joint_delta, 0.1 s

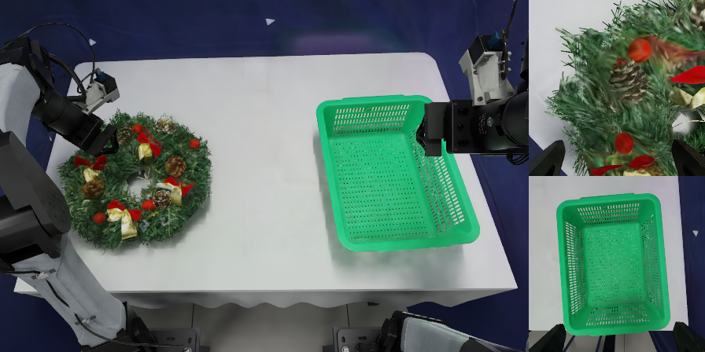R joints -13 78 97 -84 -7 -11, 278 -272 307, 44 2 -90, 0 -100 -2, 92. L joints 21 117 99 -65 10 52, 401 353 107, 17 -12 -98, -53 -85 2, 92. Camera -4 3 747, 44 0 -90, 0 -100 0

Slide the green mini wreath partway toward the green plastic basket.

L502499493506500501500
